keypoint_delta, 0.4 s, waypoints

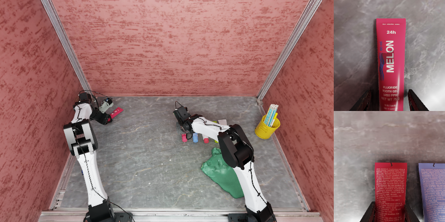R 107 880 589, -1 88 48, 100 -1 4, 35. L -363 881 663, 28 88 39, 83 -2 -56, 51. Camera 898, 0 77 64, 100 -1 0

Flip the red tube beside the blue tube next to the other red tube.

R500500500489499501514499501 L499498500460501528544499471
